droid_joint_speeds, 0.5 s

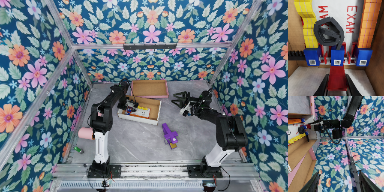R joints 0 100 52 55 -77 -85, 386 -138 236, 21 98 0, -1 0 100, 67. L joints -12 124 105 -66 1 90, 430 214 60, 5 -2 -100, -98 21 -6, 27. Camera -107 50 910, 61 1 -79, 0 -100 -2

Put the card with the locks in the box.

[0.00, 0.00, 0.00, 0.00, 0.00, 0.00, 0.30, 0.01, 0.00, 0.00, 0.00, 0.00, 0.01, 1.00]
